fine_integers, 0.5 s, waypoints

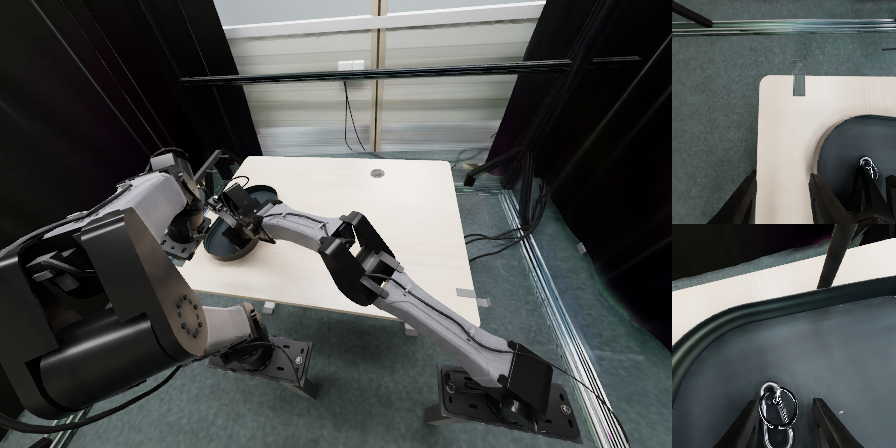R 295 418 24, 26 71 -65, 94 -33 1, 40. L 162 443 128, 1 56 -83, 100 0 1, 41. Camera -87 -1 556, 63 19 -75, 18 -98 -9
29525,41797,2415,-20292,-14389,-9446,4031,16194,44345,12757,-18846,-18835,-5862,4113

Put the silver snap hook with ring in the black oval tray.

29677,38624,7435,-20466,-14276,-9426,4058,16190,44345,12781,-18845,-18857,-5859,4202
